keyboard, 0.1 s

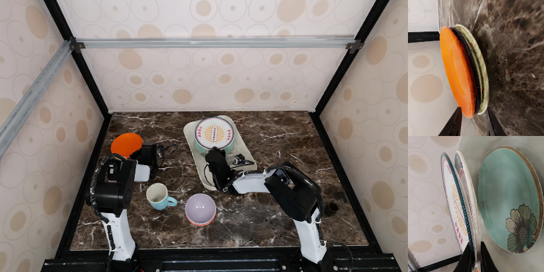R 53 798 563, -7 33 94, 3 94 -33, 11. L -306 852 559, -57 52 64, 34 86 -39, 28. Camera 894, 1 78 62, 100 -1 0

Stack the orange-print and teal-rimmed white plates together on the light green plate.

R> f4 k1 x11
